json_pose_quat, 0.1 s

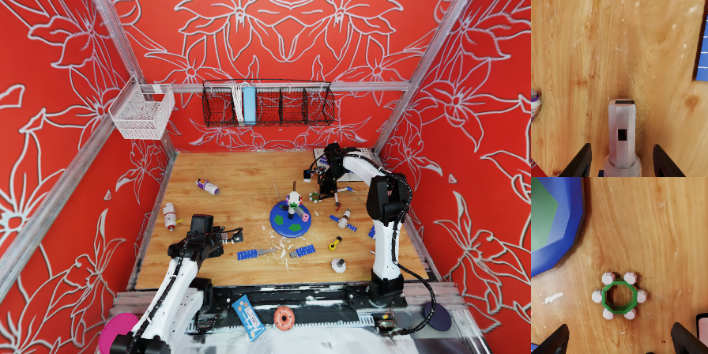R 431 -179 65, 4 26 -96, 99 -16 -1, 89. L 203 261 74, 53 -15 -84, -85 -16 -51, 53. Camera -148 96 863, 64 -2 -77, -3 -100 1
{"right": {"position": [0.431, -0.179, 0.065], "rotation": [0.088, -0.756, -0.640, -0.100], "gripper": 0.089}, "left": {"position": [0.203, 0.261, 0.074], "rotation": [0.125, -0.717, 0.636, -0.256], "gripper": 0.053}}

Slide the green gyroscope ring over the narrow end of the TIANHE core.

{"right": {"position": [0.431, -0.179, 0.063], "rotation": [0.087, -0.757, -0.640, -0.099]}, "left": {"gripper": 0.054}}
